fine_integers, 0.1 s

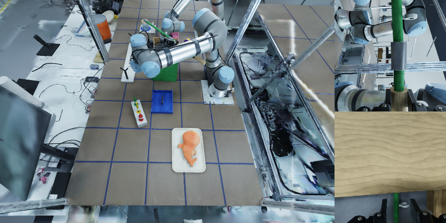R 494 1 66, 16 5 -99, 99 -3 16, 31. L 386 326 428, -74 -67 -1, -2 0 100, 24. Camera 455 1131 1014, -2 -48 -87, -100 -1 3
49441,121,6641,21880,21343,2325,3146,38586,32626,42792,14770,-6692,-6415,2411

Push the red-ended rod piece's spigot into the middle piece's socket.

49643,135,5160,21891,21341,2334,3170,38586,32637,42784,14762,-6685,-6419,0
